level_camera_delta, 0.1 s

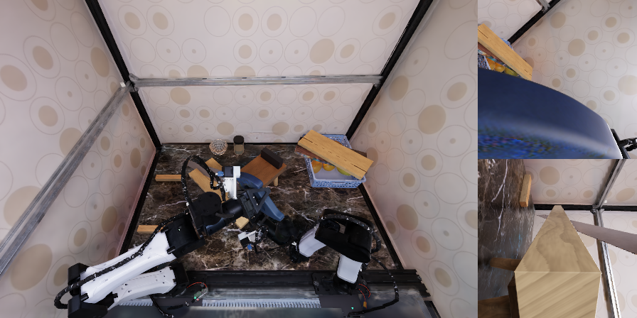R 23 752 357, -78 -1 63, 0 -100 -1, 19. L 67 500 299, 84 4 54, 36 -79 -50, 28. Camera 891, -1 76 65, 100 1 0

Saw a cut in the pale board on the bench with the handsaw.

R502503500500500499481 L536483467494494505472
